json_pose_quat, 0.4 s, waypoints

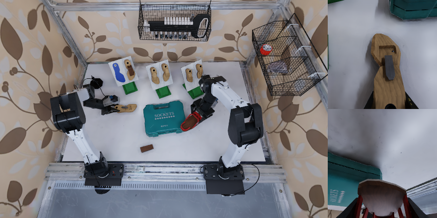R 268 -181 111, -24 28 -93, -78 -63 1, 61. L 361 283 39, 14 -71 -69, -99 -15 -5, 34. Camera -122 -27 947, 47 3 -88, 1 -100 -2
{"right": {"position": [0.268, -0.181, 0.111], "rotation": [0.077, -0.885, 0.425, 0.171], "gripper": 0.061}, "left": {"position": [0.361, 0.283, 0.039], "rotation": [0.241, 0.690, -0.607, 0.312], "gripper": 0.034}}

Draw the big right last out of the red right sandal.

{"right": {"rotation": [0.076, -0.885, 0.426, 0.171], "gripper": 0.020}, "left": {"position": [0.354, 0.281, 0.036], "rotation": [0.253, 0.695, -0.603, 0.299], "gripper": 0.000}}
